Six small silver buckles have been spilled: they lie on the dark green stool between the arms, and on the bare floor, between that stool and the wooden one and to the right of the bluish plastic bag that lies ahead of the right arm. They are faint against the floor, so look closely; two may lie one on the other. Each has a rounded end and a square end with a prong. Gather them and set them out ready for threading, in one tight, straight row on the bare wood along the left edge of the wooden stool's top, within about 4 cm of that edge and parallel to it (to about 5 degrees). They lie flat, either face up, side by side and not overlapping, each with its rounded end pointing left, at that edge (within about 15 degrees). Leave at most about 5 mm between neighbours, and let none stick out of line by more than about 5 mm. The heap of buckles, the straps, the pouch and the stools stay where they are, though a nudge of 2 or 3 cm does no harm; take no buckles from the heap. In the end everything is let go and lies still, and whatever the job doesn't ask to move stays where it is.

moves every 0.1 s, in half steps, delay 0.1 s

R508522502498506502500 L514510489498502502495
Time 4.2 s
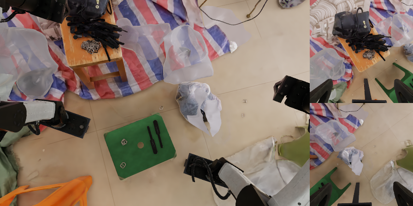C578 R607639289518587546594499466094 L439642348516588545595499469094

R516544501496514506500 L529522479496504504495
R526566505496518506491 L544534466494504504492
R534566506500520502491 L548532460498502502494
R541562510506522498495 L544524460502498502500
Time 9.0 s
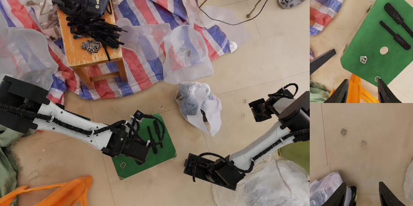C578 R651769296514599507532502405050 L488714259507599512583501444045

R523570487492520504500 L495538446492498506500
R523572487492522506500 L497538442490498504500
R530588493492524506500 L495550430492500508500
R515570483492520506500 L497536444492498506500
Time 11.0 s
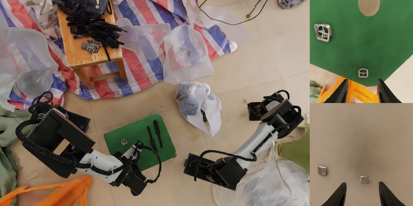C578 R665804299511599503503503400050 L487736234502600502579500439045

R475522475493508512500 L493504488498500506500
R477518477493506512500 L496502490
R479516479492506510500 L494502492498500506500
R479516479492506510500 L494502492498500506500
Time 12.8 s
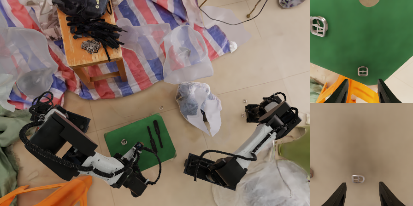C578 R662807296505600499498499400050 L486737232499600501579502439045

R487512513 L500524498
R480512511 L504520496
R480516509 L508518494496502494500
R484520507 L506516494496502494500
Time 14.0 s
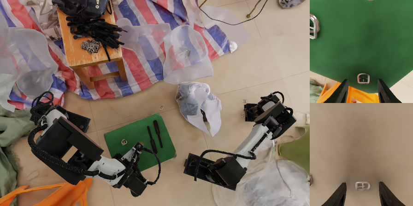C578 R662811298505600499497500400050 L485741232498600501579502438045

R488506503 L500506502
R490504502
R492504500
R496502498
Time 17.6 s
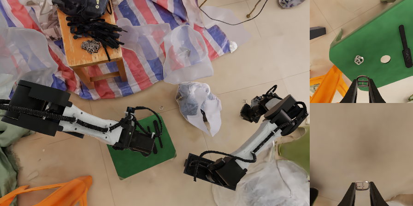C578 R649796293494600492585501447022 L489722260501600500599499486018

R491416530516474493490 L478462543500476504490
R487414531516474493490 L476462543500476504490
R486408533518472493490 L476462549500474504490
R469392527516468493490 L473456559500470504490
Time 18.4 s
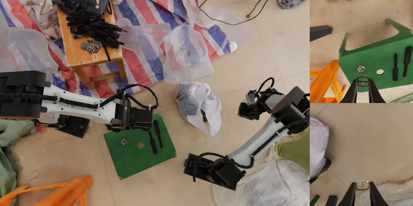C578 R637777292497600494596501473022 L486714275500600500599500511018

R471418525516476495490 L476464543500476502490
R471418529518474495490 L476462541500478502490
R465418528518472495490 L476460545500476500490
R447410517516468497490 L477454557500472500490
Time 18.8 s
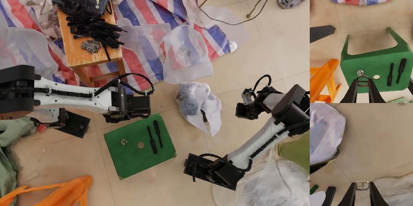C578 R630769291497600494599502486022 L483712283498600500597501523018

R463424522516476497490 L482458543500478498490
R461426524516476497490 L482458541500480498490
R455428516516474499490 L482456545500480498490
R436420507514470499490 L481450557500474496490
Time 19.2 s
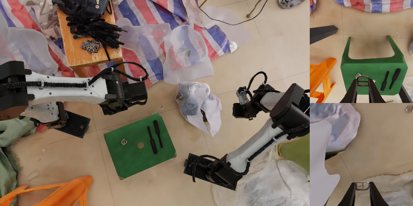C578 R622761291498600495600502500022 L480709290497600500593503536018

R453430514514476499490 L486454543500482496490
R451432516514476499490 L484456541502484496490
R442434507512474501490 L478458543500484496490
R424430494510470504490 L475456555502478496490
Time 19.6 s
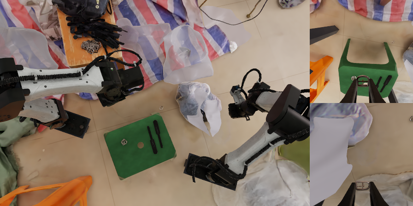C578 R614753290500600497599501513022 L477707298497600499587503548018

R442440501510476504490 L480458541502484496490
R440442499510476506490 L482458539502486496490
R431444489508476506490 L476458543502484496490
R413440480506470506490 L471458555502478496490
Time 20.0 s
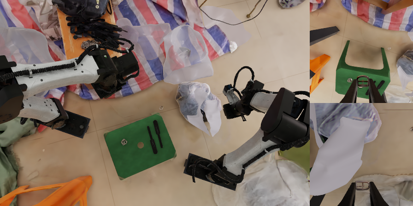C578 R606747290501600499596499527022 L474705305498600499581503558018

R429448487506478506490 L478462539502484496490
R431452487504478508490 L478462537502486496490
R427454479502478508490 L474464541502484498490
R410450470502472508490 L466462554502476498490
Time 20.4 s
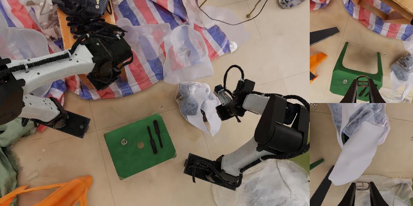C578 R596741289501600500592499540022 L470703312498600499574502568018

R427456475502478508490 L474466539502484498490
R429460475502480508490 L472472537500484498490
R425464472502480508490 L468476540500484500490
R408462464500474508490 L460476550500478500490
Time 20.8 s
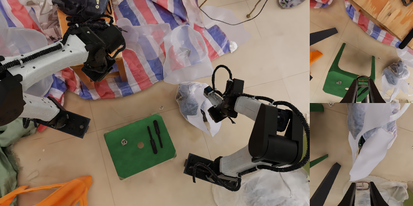C578 R586737288501600501586499552022 L466701318499600499566501575018

R429466471500482508490 L472478537500486500490
R431468471500486508490 L472480535500486500490
R426472465500486508490 L468480540500482500490
R410470460500480508490 L460480550500476500490
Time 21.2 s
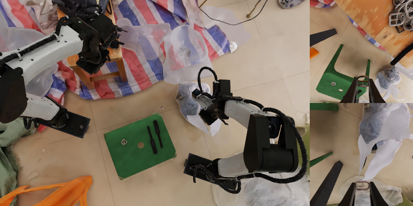C578 R574733285500600501575499566022 L460700326499600499555501583018

R432474465500486508490 L470480537500484500490
R436476467500488508490 L470484535500484500490
R430478463498486508490 L466486540500482500490
R414478460498480508490 L456488550500476500490
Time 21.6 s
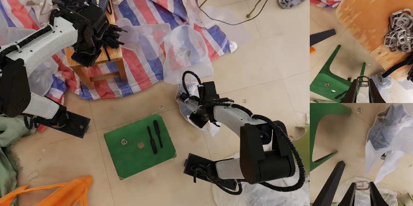C578 R563731283500600502565499576022 L455700332499600499545501589018

R434480465498488508490 L468486540502484498490
R438482469500490508490 L470486539502484498490
R431482471500488508490 L468488544504482498490
R414480470500480508490 L461492556504478498490
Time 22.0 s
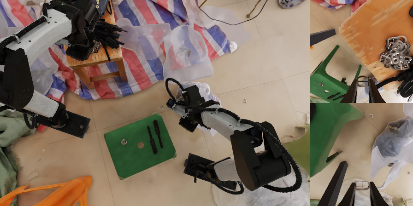C578 R552730279500600501554500584022 L449701337499600497534503594018

R433480479500488508490 L470490543504484498490
R433484485500490508490 L472492547506482498490
R429490479500488508490 L470494551508480498490
R415496472498480506490 L461498562508474498490
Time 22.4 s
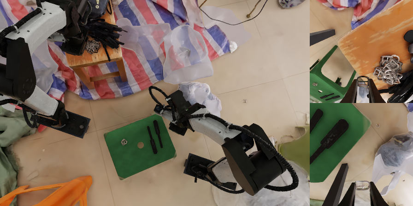C578 R540729276499600502542499591022 L443703342499600495524505597018

R435494477498486506490 L470496551508480498490
R435496483498488508490 L472496551510478498490
R429500483498486508490 L470498551510476498490
R413504478498480508490 L463502558510470498490
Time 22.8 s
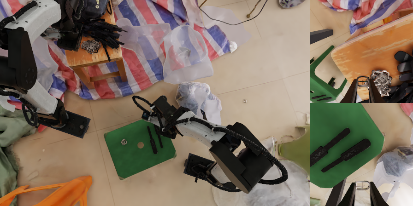C578 R530731272499600501530499595022 L438705347499600495514505599018

R429500481498486508490 L470498549510474500490
R429502485500486510490 L474498547510476500490
R427506485500486510490 L476498547508476500490
R419510484498482510490 L470502549508474500490
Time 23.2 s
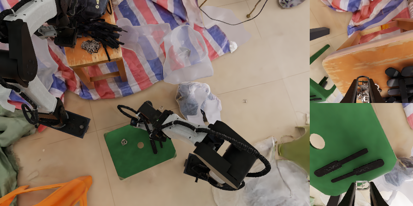C578 R521733269500600500519500598022 L434708351499600495504505600018

R431504487501488512490 L476500541508478500490
R442502493501490514490 L480496537508480500490
R448502494501492514490 L484494537508482500490
R448504494499490512490 L484494537508482500490
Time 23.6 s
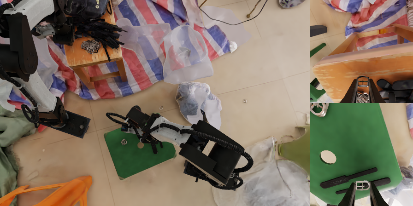C578 R513736266500600500508500600022 L431711355500600495494505600018

R450504494499490512490 L484496533508484500490
R454500494499492512490 L485494531508484500490
R464496496499494512490 L489490529508488500490
R466496496499492512490 L491490528508486500490
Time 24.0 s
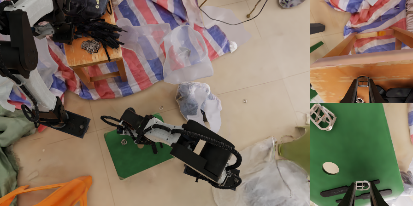C578 R508739265500600500504500600022 L429712357500600495489505599018

R468498496499488512490 L491490528508484500490
R466500496499486512490 L489492529508482500490
R466502494499484512490 L489494529506480500490
R466498496499488514490 L489492529506484500490
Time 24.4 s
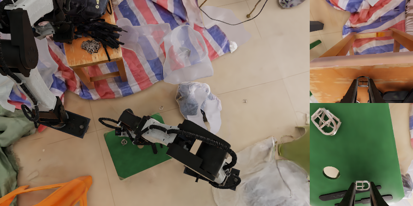C578 R507740265500600499499501600022 L429713358500600496484504599018

R470494497499492514490 L491488526508486500490
R472490499499494514490 L493486522508490500490
R474490499499496512490 L493486520506492500490
R476490497497498512490 L493486518506494500490
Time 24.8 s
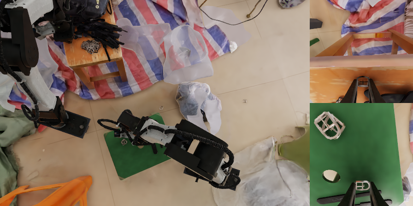C578 R506741265500600500495500600022 L429714359500600496481504598018

R478490497496498510490 L493486518506494500490
R480490499498498510490 L495488514504494500490
R486490501500500508490 L496492508
R490492500 L498496504
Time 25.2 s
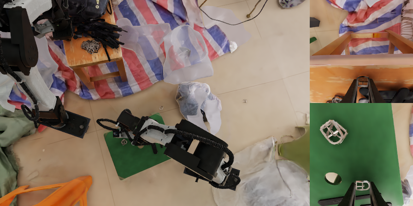C578 R504741264497600498494501600022 L428712361500600499478501598018

R494492500
R498492500
R500492500
R500492502 L500500496
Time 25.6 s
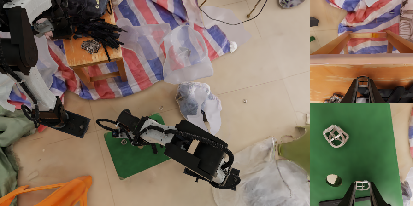C578 R503741264495600498494502600022 L428712362500600499477501597018

R500492502 L500500496
R500494502 L500500496
L500500496
L500500496
R504502500 L500500496
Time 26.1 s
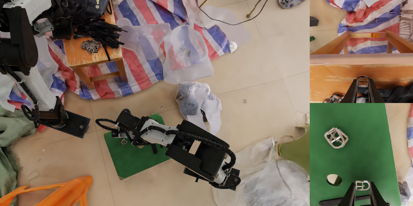C578 R502740265494600499494501600022 L428712362500600499477501597018

R504502500 L502502496
R504502500 L502500496
R504502500
R504502500
R504502498
R504502500
R504502500
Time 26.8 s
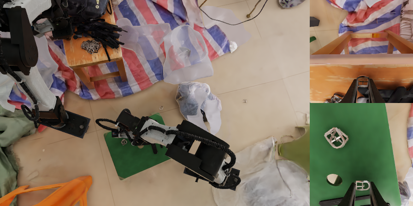C578 R503740265494600499494501600022 L428712361500600499477501597018

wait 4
R502502502 L500504504
R504506506 L498508508
R504510506 L497510512
R502512504 L497510514502498500490
R502514502 L497506516
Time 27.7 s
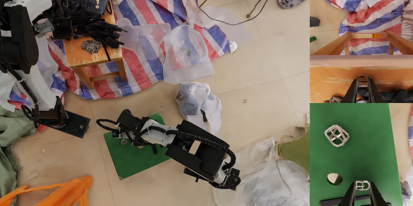C578 R503740264495600499494501600022 L428713361500600497477503597018

R504514502 L495504516
R506514502 L495502518
R508514500 L495500516
R508514500 L495500514
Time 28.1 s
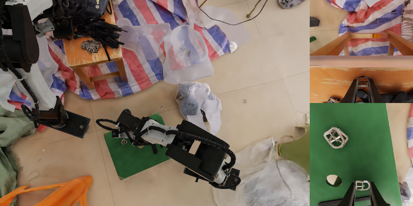C578 R503740265493600499494500600022 L428714362500600497477503597018

R508514500 L496500510
R508514500 L496502510
R508514500 L496502510
R508514500 L496502508
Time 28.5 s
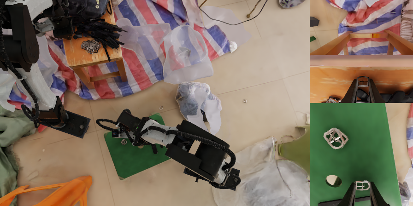C578 R502740265493600499494500600022 L428714363500600497477503597018

R508512500 L496500508
R506508500 L498500508
R502504502 L500500508
R502500502 L500500506
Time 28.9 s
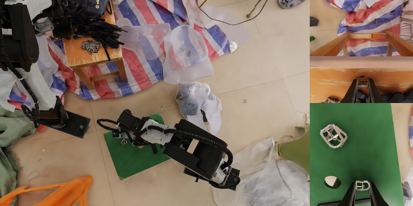C578 R503742264495600498494501600022 L427714363500600498476502597018

R500500500
hold
hold
hold
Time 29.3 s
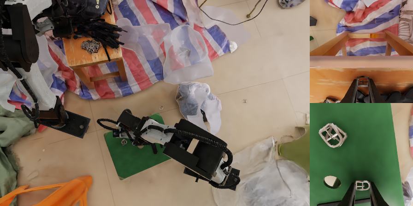C578 R503742265495600498495501600022 L427714364500600499476501597018

hold
R498500500500498500521 L500500500500500500518
R498500500500498500521 L500500500500500500518
R498500500500498500518 L500500500500500500515
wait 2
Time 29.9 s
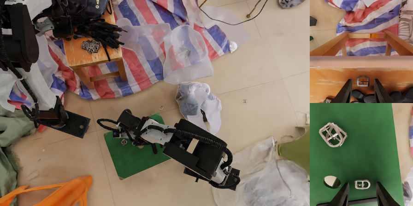C578 R504742264495600498494501600041 L427714364500600499476501597034

hold
R496494502 L500496502
R494490502 L500492506
R492484504 L500486506
R492476504 L500480504
R510464510500510502500 L511468485496510500500
